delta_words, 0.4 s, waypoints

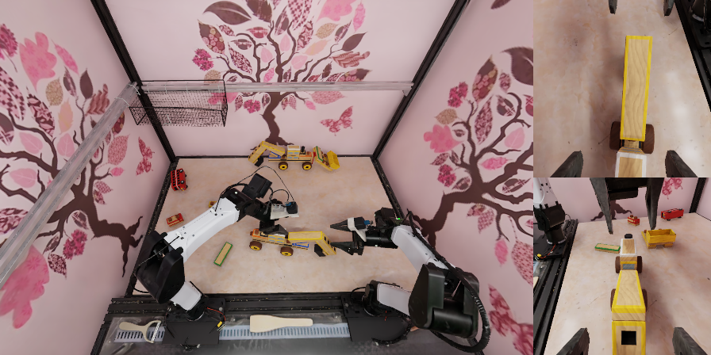R 236 709 319, -96 22 17, 17 -1 98, 59. L 64 693 356, 71 70 -3, -10 6 -99, 58. Camera 887, 0 77 63, 100 0 0

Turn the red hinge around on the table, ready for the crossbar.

R right 0 open 1 L left 164 down 25 away 36 tipaway 4 ccw 17 tipleft 17 open 1
